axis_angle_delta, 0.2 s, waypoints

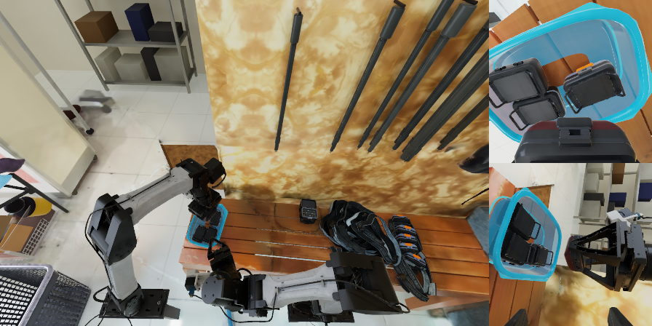R 142 38 149, 83 45 -34, 31 14 94, 62. L 280 79 117, -6 -7 -100, 82 -57 -1, 61. Camera -77 -63 846, 64 1 -77, 1 -100 0

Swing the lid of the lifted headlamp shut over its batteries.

right position: 0.0 -0.4 0.0; rotation: -0.59 -0.13 -0.80 1.9; gripper: 6.2
left position: 2.9 2.1 -1.6; rotation: 0.15 -0.19 0.97 22.0; gripper: 5.1
